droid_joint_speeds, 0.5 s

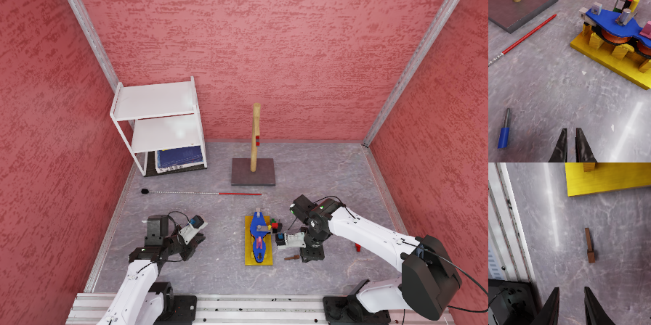R joints 38 82 53 -65 -12 -48, 146 -150 84, -18 11 -98, 98 -8 -19, 26. L joints 1 47 17 -24 39 40, 207 205 85, 48 -61 -63, -79 -62 0, 9. Camera -116 57 901, 63 0 -77, 1 -100 1

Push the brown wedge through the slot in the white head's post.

[0.00, -0.07, -0.17, 0.13, 0.00, -0.20, 0.71, 0.00, -0.02, 0.00, 0.01, 0.01, -0.02, 0.91]
